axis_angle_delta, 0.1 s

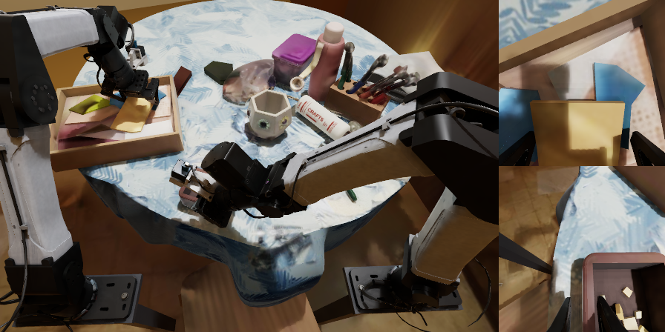R 182 99 40, 24 67 -71, 94 -34 0, 27. L 495 286 68, 25 -5 -97, -18 -98 1, 94. Camera -84 8 558, 57 -4 -82, -4 -100 2

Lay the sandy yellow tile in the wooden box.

right position: -0.3 -1.2 1.5; rotation: -0.88 0.48 0.00 2.1; gripper: 2.8
left position: -0.8 0.2 2.3; rotation: 0.36 0.87 0.33 1.5; gripper: 9.5
